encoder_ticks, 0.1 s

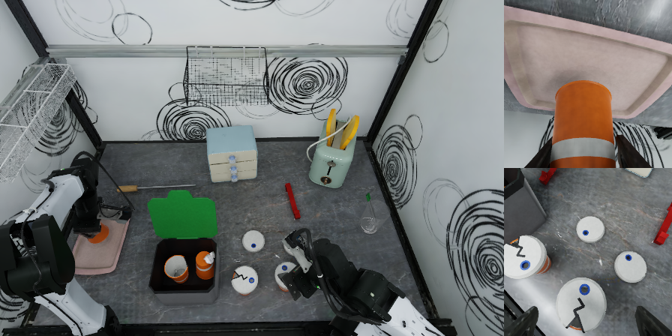R joints 44 31 35 -52 3 3, 149 -174 148, 53 41 -74, 63 -77 2, 89. L joints 14 100 76 -64 -18 92, 302 424 95, -4 29 -96, -98 -18 -1, 54. Camera -132 -48 895, 63 -2 -77, -2 -100 1
2546,2401,2444,1460,2087,2081,89,2204,3186,2909,1317,1846,3094,54

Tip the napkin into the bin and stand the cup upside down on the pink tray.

2540,2358,2437,1403,2048,2053,90,2206,3201,2878,1345,1836,3102,30
